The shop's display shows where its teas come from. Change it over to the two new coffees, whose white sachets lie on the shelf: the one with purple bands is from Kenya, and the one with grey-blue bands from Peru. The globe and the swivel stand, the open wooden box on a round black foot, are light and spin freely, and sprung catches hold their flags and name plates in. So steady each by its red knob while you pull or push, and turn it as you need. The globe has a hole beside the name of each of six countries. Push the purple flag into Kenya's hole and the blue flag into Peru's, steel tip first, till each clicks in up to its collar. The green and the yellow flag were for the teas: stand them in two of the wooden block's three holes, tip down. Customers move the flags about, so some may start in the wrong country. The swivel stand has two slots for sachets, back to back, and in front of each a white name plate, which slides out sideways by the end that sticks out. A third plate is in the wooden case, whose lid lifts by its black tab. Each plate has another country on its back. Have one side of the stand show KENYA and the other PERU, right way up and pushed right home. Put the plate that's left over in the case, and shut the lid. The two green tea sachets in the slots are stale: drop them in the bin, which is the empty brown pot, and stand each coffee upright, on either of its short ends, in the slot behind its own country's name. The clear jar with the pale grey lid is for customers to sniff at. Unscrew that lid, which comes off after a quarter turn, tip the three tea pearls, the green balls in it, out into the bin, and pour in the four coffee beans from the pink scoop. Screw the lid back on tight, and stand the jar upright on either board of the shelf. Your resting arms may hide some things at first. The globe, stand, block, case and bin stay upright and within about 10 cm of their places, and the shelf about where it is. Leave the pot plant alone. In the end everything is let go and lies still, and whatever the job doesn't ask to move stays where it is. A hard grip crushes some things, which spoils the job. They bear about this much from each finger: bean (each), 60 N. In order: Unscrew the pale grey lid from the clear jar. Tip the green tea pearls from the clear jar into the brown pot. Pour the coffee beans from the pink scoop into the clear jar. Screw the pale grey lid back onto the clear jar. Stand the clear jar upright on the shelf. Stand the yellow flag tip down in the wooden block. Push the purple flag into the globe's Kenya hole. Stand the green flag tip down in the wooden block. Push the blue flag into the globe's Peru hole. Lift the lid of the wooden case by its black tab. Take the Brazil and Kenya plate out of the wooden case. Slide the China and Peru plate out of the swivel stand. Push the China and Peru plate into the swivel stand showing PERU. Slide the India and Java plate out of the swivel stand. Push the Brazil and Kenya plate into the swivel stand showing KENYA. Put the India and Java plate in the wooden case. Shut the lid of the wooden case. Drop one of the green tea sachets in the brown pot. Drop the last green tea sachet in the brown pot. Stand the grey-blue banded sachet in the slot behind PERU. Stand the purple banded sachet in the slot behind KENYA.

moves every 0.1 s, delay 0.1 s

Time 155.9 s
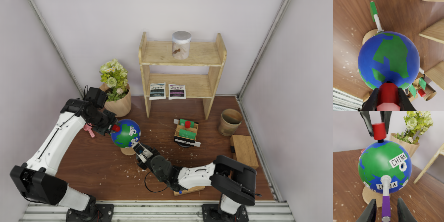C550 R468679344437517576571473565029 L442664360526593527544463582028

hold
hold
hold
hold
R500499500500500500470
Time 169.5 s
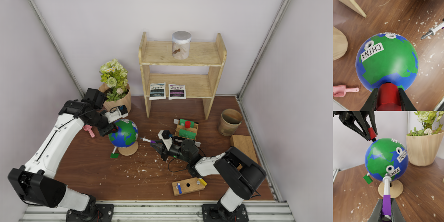C550 R483681350409509540541515590009 L441664359527592530552512415030

L500499498
L500499498
L500499498
L500499498
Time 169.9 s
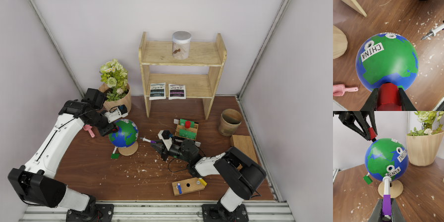C550 R483681350409509540541515590009 L441664359527592529553511416030

L500499498
L500499498
L500499498
R499501500499496499491 L500499498
R497503500498491498491
R497502504497488498491
R497502506497487498491
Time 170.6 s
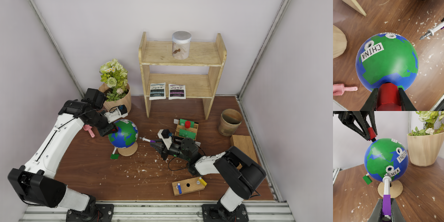C550 R482681351408509537538516591009 L441664359527592529553511416030

R497503505497488498491
R498503500498490498491
R499503499498492499491
R500502500499495499491
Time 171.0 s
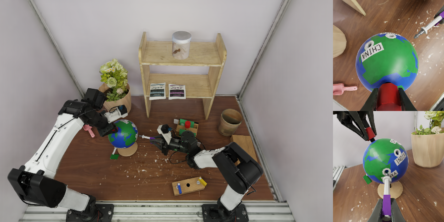C550 R481681354405511529531517594009 L441664358526592528553511416030

R500501504499497500491
R500499505
R501499505
R501500502
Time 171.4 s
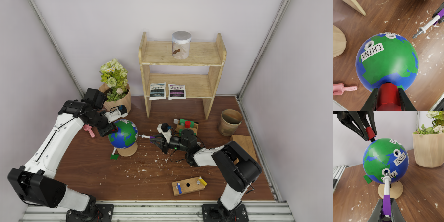C550 R481681355404511527529517594009 L441664358526592528553511416030

hold
R501502499
R501502499
R501502499
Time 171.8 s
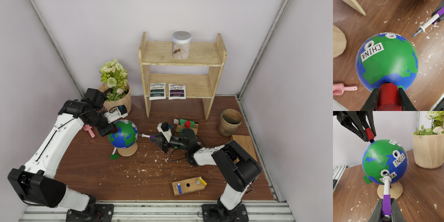C550 R481680356404511527528517594009 L441664358526592528553511416030

hold
hold
hold
hold
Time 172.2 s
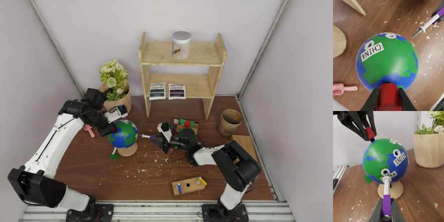C550 R482681356404511526527518595009 L441664358526592528553511416030

hold
R498501498500499500491
R495501496500498499491
R495501496
R494500497
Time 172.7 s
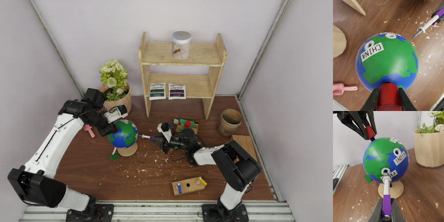C550 R481681356404512525527518595009 L441664358526592528553511416030

R495501498
R495500498
R496500498
R496498497
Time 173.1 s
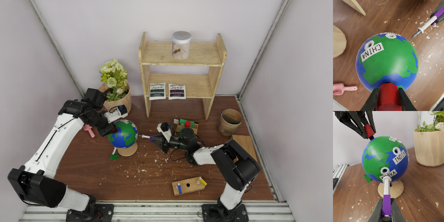C550 R481682356404512525527519594009 L441664358526592528553511416030

R496498497
R496498497
R496498498
R498499499
hold
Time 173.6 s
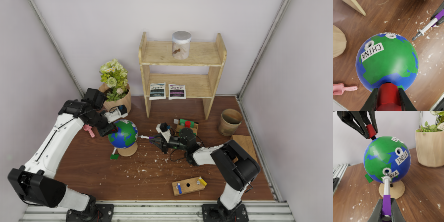C550 R480682355404512524526518595009 L441664358526592528553511416030

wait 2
R500500501
R499499501
R498500501500499501491
R496500502
R496500502
R496498502
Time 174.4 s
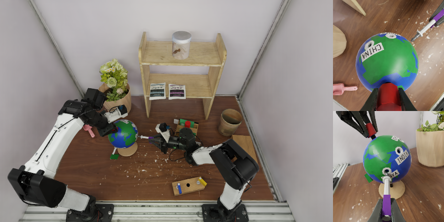C550 R479683356404513524526518595009 L441664358526592528553511416030

R495496502
R495496502501499501491
R494497502
R494498503
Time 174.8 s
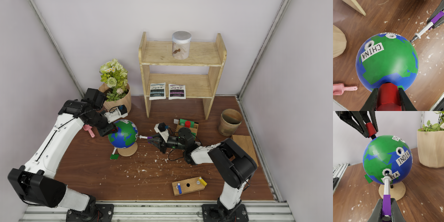C550 R478682356403512523525518595009 L441664358526592529553511416030

R495499502
R498499501
R499499501
hold
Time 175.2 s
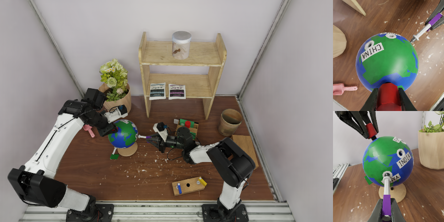C550 R477682356403512522524517596009 L441664359526592529553511416030

hold
R497499501500502502491 L500508492495501501490
R494499501500504504491 L500515483489502502490
R492501500500503503491 L501521477485502502490
R491503499499502502491 L501526471481503502490
R492502499 L504525472482503501490
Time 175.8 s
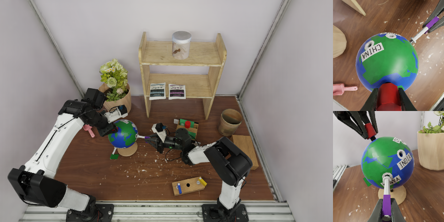C550 R475683356404510524526517595009 L441664359526592528553511416030

R491502499 L507524473483504499490
R491502498498499500491 L508523473483503499490
R493502499 L509523473482503498490
R494502498 L509523473482503498490
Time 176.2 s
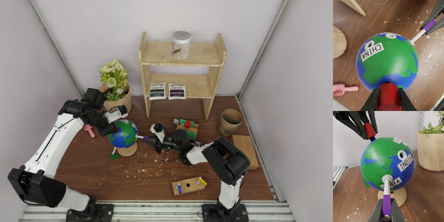C550 R473683357404510525527516595009 L441664359526592528552511416030

R494502499 L509523473482503498490
R496501500 L507519479486502499490
R497501501498500500491 L505517483489501499490
R498501502 L503515487491501500490
R499501503 L502513489492500500490
R499500503 L501512491493500500490
R500500503 L500510493494499500490
R500500503499501500491 L500508494496499500490
R501500504 L499505496497499500490
R502500504 L499504497498498500490
R502500503 L499504497
R502500503 L499504497
R502500503 L499504497
R501500503 L499504497
R502500503 L499504497
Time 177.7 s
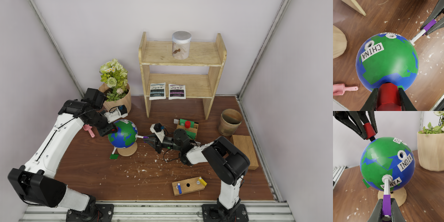C550 R473683357404510525527517595009 L441664359526592529553511416030

R501500503 L499504497
R501500502 L499504497
L499504497
L499504497
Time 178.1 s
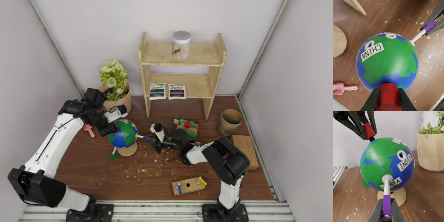C550 R473683357404510526527517595009 L441664359526592529554511417030

L499504497
L499503497
L499503497
L499503497
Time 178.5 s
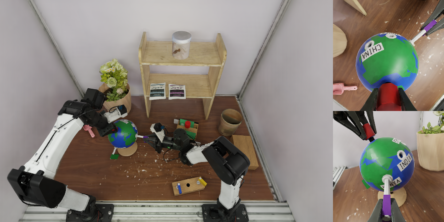C550 R473683357404510525527517595009 L441664359526592529554511417030

R500500500500500500521 L499503497
R500500500500500500521 L499503498
R500501500500500500517 L499503498
R501503499 L499503498
R501503498 L499503498
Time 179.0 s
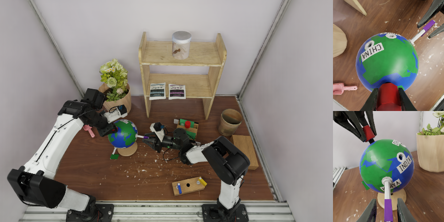C550 R473682357404509526527517595029 L441664359526592529554511417030

R501503498 L499503498
R505502496 L500503498
R510502494499499500500 L500503498
R520501491 L500503498
R529496490 L499503498
R527488491503499502500 L499503498
R520482492505499503500 L499502498
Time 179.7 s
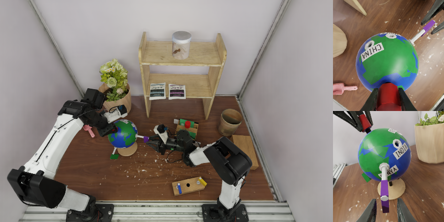C550 R479686356404513526529520594029 L441664359526592529554511417029

R512483492509498502500 L501502499498497499490
R509486492512498501500 L502501499497493498490
R511488492520499499500 L502501500496486496490
R514488491526499498500 L502500500495479494490
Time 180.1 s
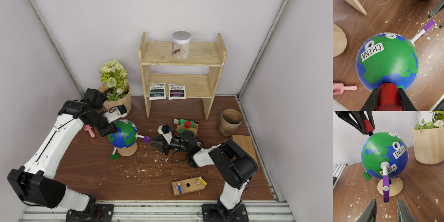C550 R482685355404512527528517594029 L441664359526592529556510418029

R514490492530500497500 L502500500494475492490
R512491494533501496500 L502500500494473492490
R507493495534501494500 L502499500494472491490
R504495497533501493500 L503499500495471491490
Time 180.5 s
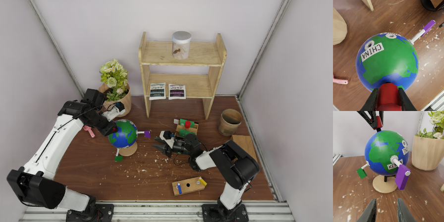C550 R486686353405510528528494596029 L441664359526592530573502431029

R501497500533502493500 L503499499494471491490
R499500502532503492500 L502499499494471491490
R495504504530503491500 L502499499494471491490
R491506504528503491500 L502499499494473492490
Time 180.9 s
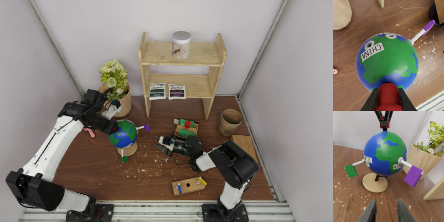C550 R486686354406508532527465590029 L441664359525591532588493453029

R493503503522503493500 L502499499495479494490
R493499505520503495500 L502499499496481494490
R492495506518503497500 L502499499496482494490
R491495506517502497500 L502499498496482494490
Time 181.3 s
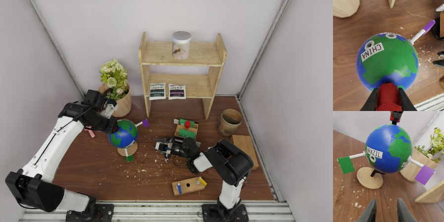C550 R484689354407510535525448581029 L441664359524591533595486472029

R493495505513502498500 L502499498497486496490
R494495503510501499500 L502499498496483495490
R494496502508501500500 L502499498496480494490
R495497500506500500500 L502499498495476492490
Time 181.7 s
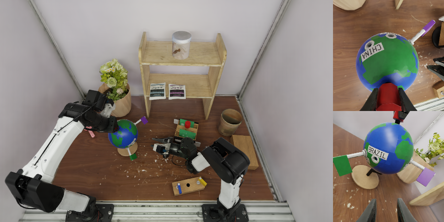C550 R482690355407509537524439576029 L441664359523591534597481487029

R496496500505500501500 L502499498494474492490
R498493500504500501500 L502499498494473491490
R498493500504500501500 L502499498494472491490
R498494500503500501500 L502499498494472491490
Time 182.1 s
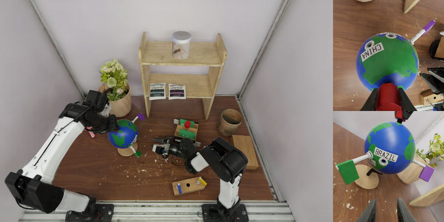C550 R482690355407509537524438575029 L441664359521592534596474510029

R498494500503500501500 L502499498494472491490
R498494500503500501500 L502499498493472491490
R498495500 L503499498493472491490
R499496500 L503499498494472491490
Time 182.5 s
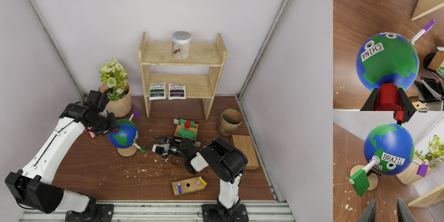C550 R481689355407508537524437574029 L441664359520592535588468536029

R500498500 L503498499494472491490
L503498499494474492490
L503498500495477492490
L504497501497483494490
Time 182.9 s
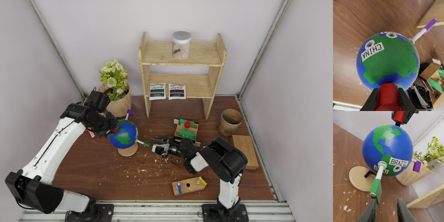C550 R481689355407507537524436573029 L441664358518592534574465558029

L503497503498488496490
L503497503499493498490
L503497503500496498490
L503497503
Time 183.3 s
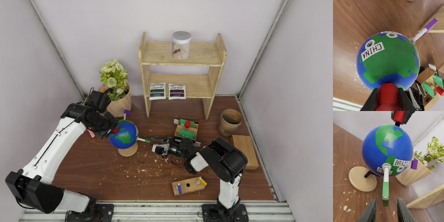C550 R481689355407507537524436573029 L441664358517593533565464566029

L503497503
L503497503
L503497502
L502498501
